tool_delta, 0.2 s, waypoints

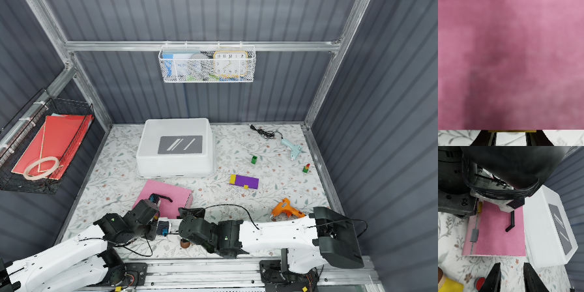R -135 692 277, -62 47 62, 20 -67 71, 23. L -263 824 283, 11 92 39, 96 0 -28, 28. Camera 867, -1 77 64, 100 1 0

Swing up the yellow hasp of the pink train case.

R500500500500500500499 L494500494499484502493
